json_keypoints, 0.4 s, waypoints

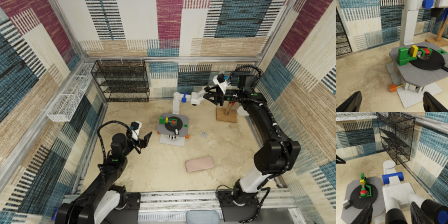R 433 -161 360, 42 86 -29, 90 -44 0, 49. L 311 183 207, 82 -53 -22, -54 -84 0, 78. Camera -112 56 884, 63 -1 -77, -3 -100 -1
{"right": {"points": [382.5, -263.8, 394.9, 402.0, -145.6, 359.8, 464.2, -176.2, 359.4]}, "left": {"points": [212.4, 246.2, 233.3, 284.3, 141.6, 207.0, 337.3, 224.1, 206.6]}}

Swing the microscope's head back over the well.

{"right": {"points": [374.9, -251.6, 386.4, 403.3, -135.7, 349.3, 463.2, -171.4, 348.9]}, "left": {"points": [212.4, 246.2, 233.5, 284.4, 141.8, 207.2, 337.2, 224.0, 206.7]}}
